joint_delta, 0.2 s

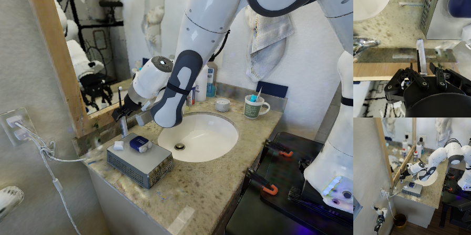R joints 36 44 -22 -114 -5 196 27, 725 196 117, 68 6 -73, -6 100 3, 61. Camera 116 584 516, 54 -67 -51, -78 -63 -1

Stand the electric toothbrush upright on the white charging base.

R499503501508497482498499
